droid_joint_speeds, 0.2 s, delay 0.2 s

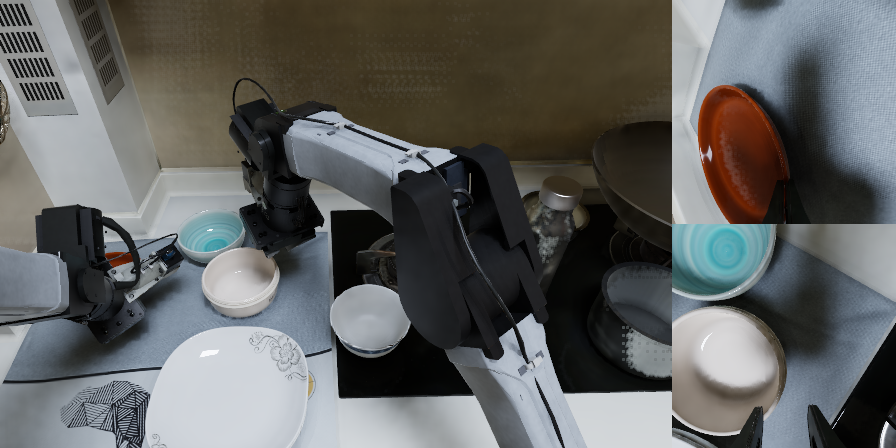R joints 35 134 123 -60 0 6, 437 75 88, 26 19 -95, 49 -87 -4, 32. L joints 11 96 44 0 -5 62, 384 317 33, 58 20 -79, -58 -58 -58, 3. Camera -64 -11 569, 75 0 -66, -2 -100 -2

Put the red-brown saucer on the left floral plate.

[0.00, 0.00, 0.00, 0.00, 0.00, 0.00, 0.66, -0.40, -1.42, -0.49, -0.95, -0.04, -0.07, 1.00]
